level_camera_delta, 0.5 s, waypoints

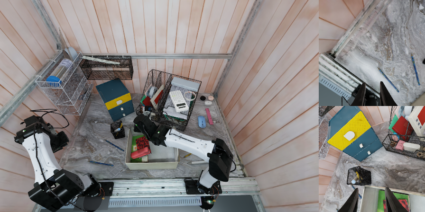R -116 659 421, -44 54 72, 86 49 16, 41. L -513 683 287, -16 97 20, 76 -1 65, 22. Camera 886, 0 77 63, 100 0 0

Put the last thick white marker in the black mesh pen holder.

R690511457432537522501 L500500500
